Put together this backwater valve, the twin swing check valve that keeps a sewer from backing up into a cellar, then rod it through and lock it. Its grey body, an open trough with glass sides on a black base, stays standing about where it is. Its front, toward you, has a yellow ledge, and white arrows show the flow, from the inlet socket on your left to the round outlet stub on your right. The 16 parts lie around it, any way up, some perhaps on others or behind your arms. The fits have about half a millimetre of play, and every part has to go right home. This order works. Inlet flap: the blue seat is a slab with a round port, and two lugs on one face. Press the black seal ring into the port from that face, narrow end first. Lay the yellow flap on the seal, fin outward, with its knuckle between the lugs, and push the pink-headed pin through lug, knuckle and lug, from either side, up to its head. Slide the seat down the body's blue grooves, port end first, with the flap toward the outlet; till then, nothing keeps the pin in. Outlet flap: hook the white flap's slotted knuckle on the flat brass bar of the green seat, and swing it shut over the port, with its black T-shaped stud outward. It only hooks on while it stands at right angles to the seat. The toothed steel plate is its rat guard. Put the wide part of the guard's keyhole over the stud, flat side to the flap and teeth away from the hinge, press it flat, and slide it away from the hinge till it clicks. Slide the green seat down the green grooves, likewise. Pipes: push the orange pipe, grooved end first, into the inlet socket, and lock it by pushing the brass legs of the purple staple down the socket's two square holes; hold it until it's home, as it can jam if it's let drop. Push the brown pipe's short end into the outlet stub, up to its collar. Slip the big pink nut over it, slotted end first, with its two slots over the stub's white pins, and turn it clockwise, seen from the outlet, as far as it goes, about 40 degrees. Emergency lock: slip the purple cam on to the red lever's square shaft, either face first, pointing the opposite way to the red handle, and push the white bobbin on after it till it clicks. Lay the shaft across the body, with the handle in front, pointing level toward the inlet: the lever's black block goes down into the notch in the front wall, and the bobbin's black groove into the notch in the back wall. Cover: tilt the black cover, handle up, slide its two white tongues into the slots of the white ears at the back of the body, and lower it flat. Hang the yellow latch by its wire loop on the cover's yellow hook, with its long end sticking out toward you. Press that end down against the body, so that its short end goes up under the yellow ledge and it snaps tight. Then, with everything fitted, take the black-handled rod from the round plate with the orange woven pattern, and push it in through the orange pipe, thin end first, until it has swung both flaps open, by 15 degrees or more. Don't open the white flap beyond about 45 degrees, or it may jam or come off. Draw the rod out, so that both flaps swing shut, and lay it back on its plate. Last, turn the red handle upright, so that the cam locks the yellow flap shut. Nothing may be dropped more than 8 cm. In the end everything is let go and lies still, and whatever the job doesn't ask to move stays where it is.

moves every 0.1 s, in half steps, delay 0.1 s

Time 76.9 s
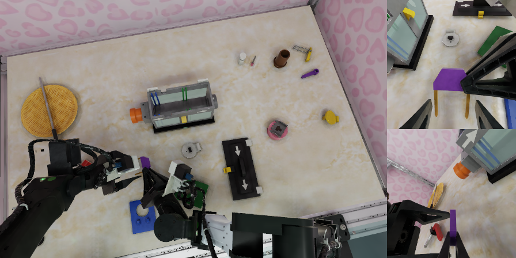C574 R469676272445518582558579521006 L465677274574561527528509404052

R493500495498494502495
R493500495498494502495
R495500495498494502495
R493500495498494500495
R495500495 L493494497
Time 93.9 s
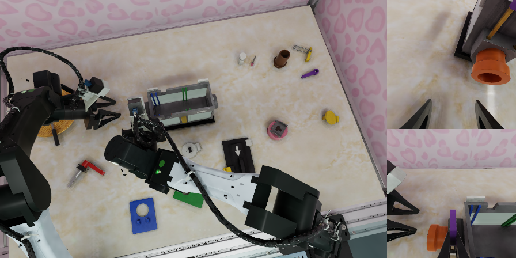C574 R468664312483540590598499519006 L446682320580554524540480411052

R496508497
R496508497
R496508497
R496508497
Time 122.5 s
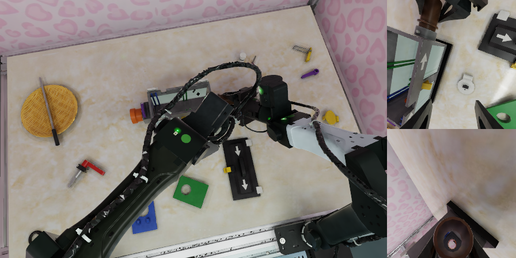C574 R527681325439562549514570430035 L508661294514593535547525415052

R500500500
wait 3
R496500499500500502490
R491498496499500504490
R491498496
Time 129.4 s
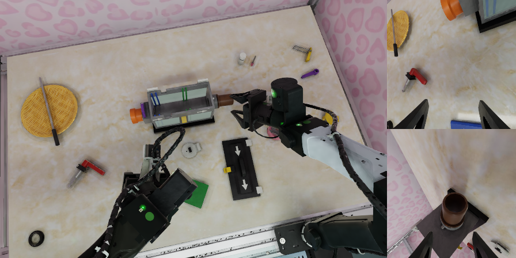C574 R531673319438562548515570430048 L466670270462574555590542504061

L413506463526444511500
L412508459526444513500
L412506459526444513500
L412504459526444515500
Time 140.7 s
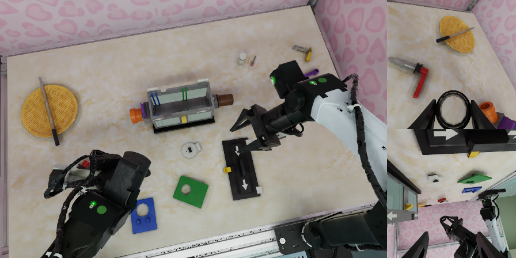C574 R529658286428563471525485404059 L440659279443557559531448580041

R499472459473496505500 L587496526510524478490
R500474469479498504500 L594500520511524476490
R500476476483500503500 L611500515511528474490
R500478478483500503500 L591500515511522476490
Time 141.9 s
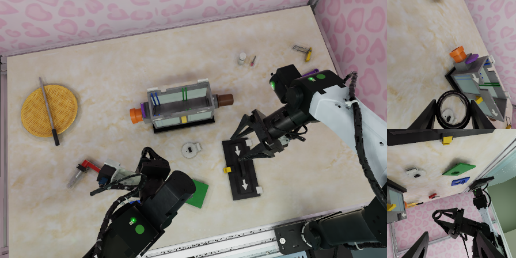C574 R529654280427556462528473408059 L473659281474556578542433562041

L599488512511522472490
L608486512512524470490
L624486509512528468490
L604486507511526472490
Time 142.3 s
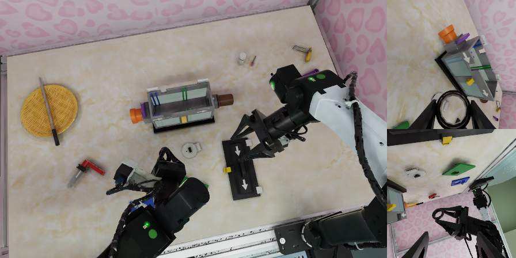C574 R529654280427556461528473408059 L483660281483555582542429556041

L602482509511526472490
L608480508513528472490
L623484505513532472490
L607482504511528474490
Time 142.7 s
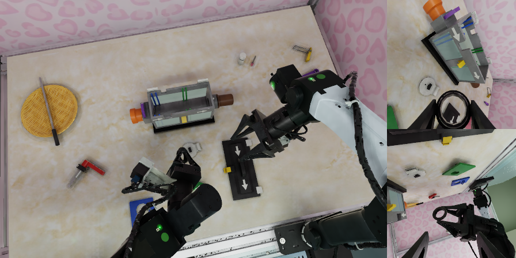C574 R529654280427556461528473408059 L496660281496552585541423548041

L599476506511526474490
L592472507511524474490
L593474505511524476490
L587476504508524477490
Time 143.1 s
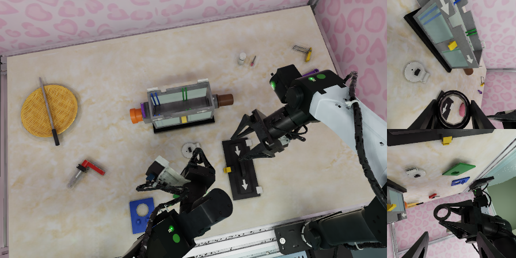C574 R529654280427556462528473408059 L506661281506549587540419543041

L573476503508520479490
L567474502508520481490
L565476502508520481490
L563478502507520483490
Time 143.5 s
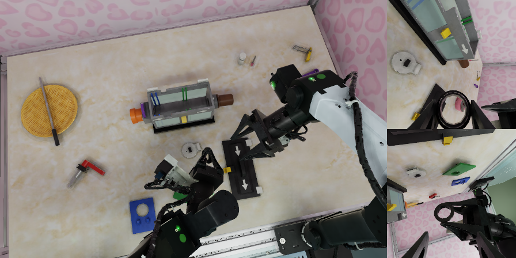C574 R529654280426556462528473408059 L511660281512547588539417539041

L563478502507518483490
L563476500507518483490
L563476500508518481490
L555476500505518483490
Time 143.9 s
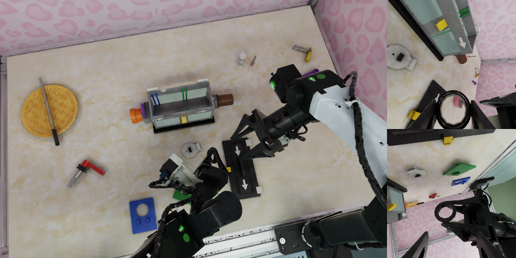C574 R529654280426556462528473408059 L515661281515546588539416537041

L549476501505516485490
L545476500505514485490
L543476500505514485490
L541478499505514487490
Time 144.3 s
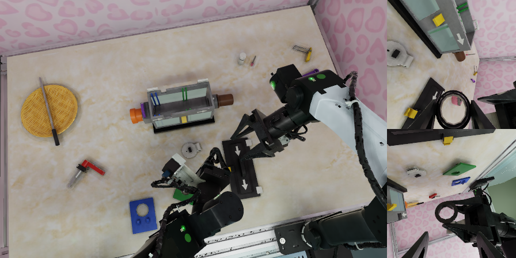C574 R529654280426556462528473408059 L516660281516545588538415537041

L541480499505514487490
L535480500504512489490
L526484501504508491490
L514490501503504494490
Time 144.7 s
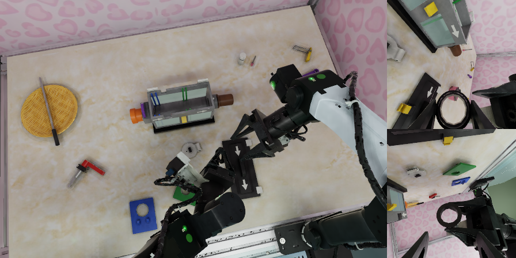C574 R529654280426556462528473408059 L520659281522543587536413534041

L506494501
hold
hold
hold
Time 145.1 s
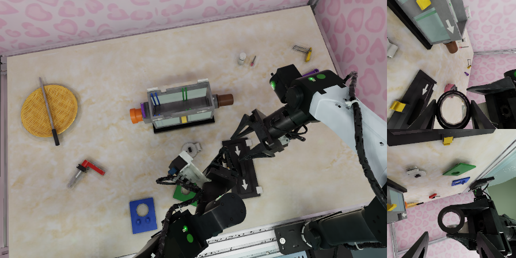C574 R529654280427556462528473408059 L521658281525542587535412532041

hold
R489508496
R481514492
R481514492
R477510494
R477506494
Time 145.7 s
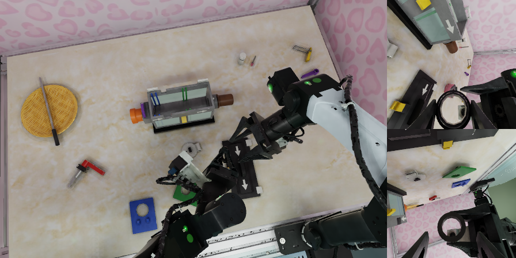C574 R528657279427556462527473408059 L521658281525542587535412532041

R477506494
R477504494
R476500496
R476500496
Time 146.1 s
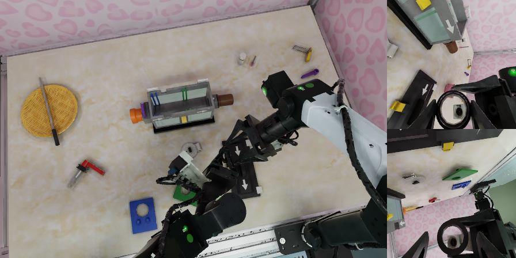C574 R526660278427557461527472408059 L521658281525542587535412532041

R477498494
R482496497
R486490497
R488486500
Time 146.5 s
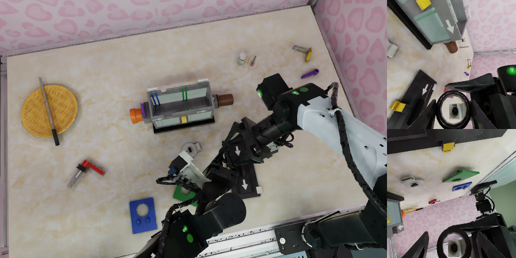C574 R524662278428557461527472408059 L521658281525542587535412532041

R490486498
R491486496
R491486496
R491486496
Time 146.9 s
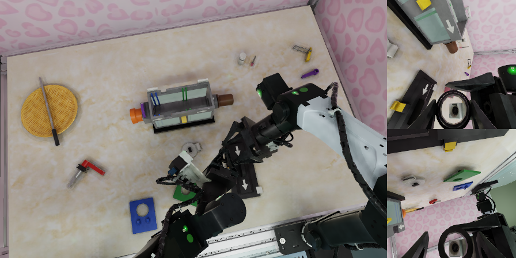C574 R524662278427557462526472408059 L521658281525542587535412532041

R494488497
R496492499
R498496500
hold
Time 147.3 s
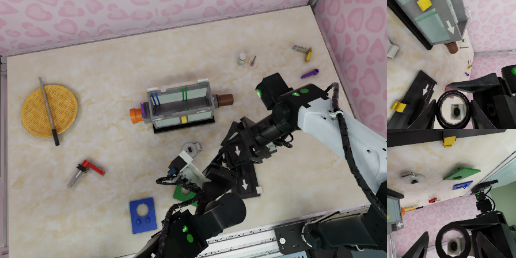C574 R523660278427557462527473407059 L521658281524542587535412532041

hold
hold
hold
R500500500500500502473
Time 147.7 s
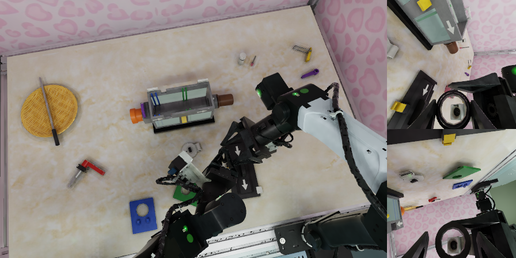C574 R523660278427557462527473407059 L521658281524542587535412532041

R500500500500500502473
R500500500500500502485
R500502500500500500491
R500502500500500500491
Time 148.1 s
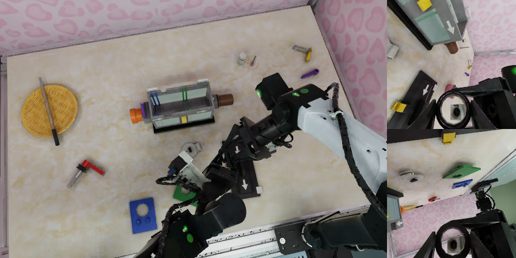C574 R523660278426556462527473408041 L521658281524542587536412532041

R500500500500500500491
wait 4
L500500500500500498514
L500500500500500498511
L500500500500500498507
hold
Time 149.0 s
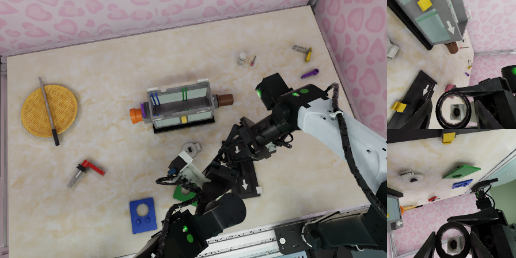C574 R523660277426556462527473408041 L521658281524542587535412532052

hold
hold
hold
hold
L498498491
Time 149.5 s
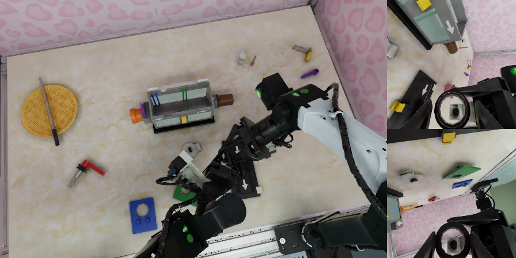C574 R523660277426556462527473408041 L521657281524542588535412532052

L495496483
L489490470
L487484463
L484478465
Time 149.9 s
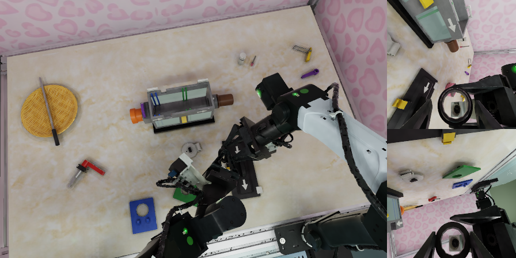C574 R523660277426556462527473408041 L521658279525542587535412532052

L483478472
L480488476
L480494476497498506500
L482496476497498506500
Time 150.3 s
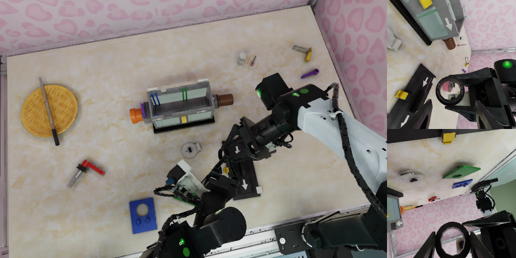C574 R523660277426556462527473408041 L521654275526540588533411531052

L482494478497498506500
L482494478499498506500
L483498483499498506500
L486500487499498506500
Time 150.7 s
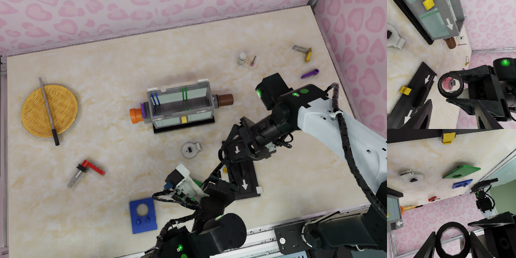C574 R523660277426556462527473408041 L520653272526541587533411532052

L487500492
L487500494
L489500494
L489498494
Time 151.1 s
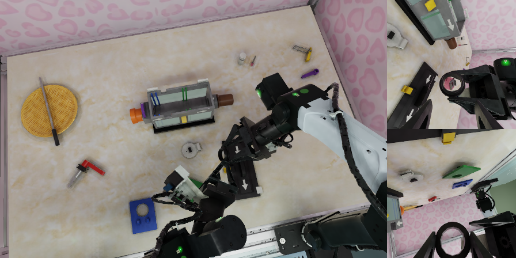C574 R523660277426556462527473408041 L520653272525542587534412532052

L491498494
L493500497
L496502499
L498504500
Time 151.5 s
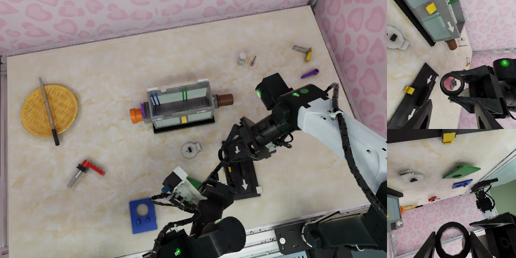C574 R523660277426556462527473408041 L518653271524542587535412533052

hold
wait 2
L471496503495498503500
L440492505490494508500
L417488507488492510500
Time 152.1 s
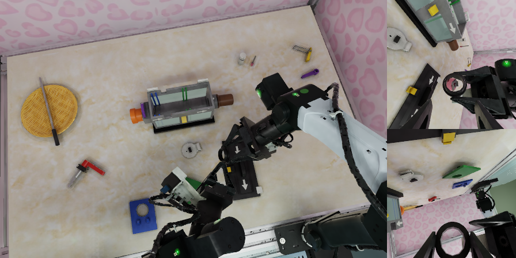C574 R523660277426556462527473408041 L516653271523543587536413533052

L433490508488494508500
R494496499507494505490 L434504504486498512500
R488490498513488508490 L431512501481498515500
R482486497520482514490 L416512501479498516500
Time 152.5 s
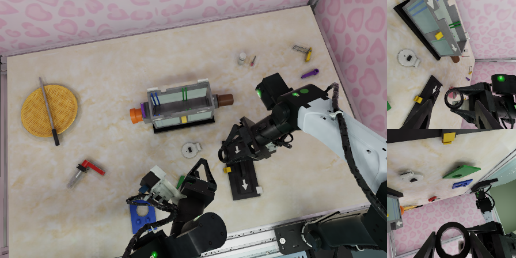C574 R523660277426556462528474408041 L505649272517546587536415538052

R484486497518484513490 L439506499483500513500
R482482499519484516490 L440508497481502515500
R482480501521482516490 L433514498478502518500
R476476500525478519490 L416510501478500518500
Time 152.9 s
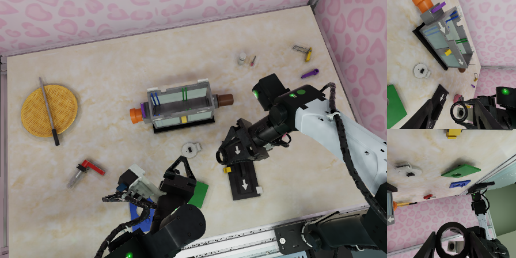C574 R521659276427556461535482408041 L493647273511552585538419545052

R479478502521482516490 L440506497483502515500
R482480501521482518490 L442504495483504515500
R482482499521482518490 L438508497479504516500
R478478496523478519490 L420502501479500516500
